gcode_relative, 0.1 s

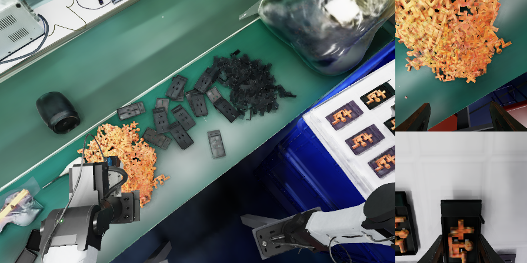R 187 -531 199, -1 -19 -98, -98 -22 5, 40. L 217 181 117, 14 -5 -99, -26 -96 1, 73. Camera 152 -2 779, 27 -8 -96, -31 -95 0

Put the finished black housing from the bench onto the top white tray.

T1 G91 G1 X0.1 Y-1.6 Z-1.5 A0.4 B0.0 C0.0 S29.5
T2 G91 G1 X0.0 Y0.0 Z0.0 A0.0 B0.0 C0.0 S73.9
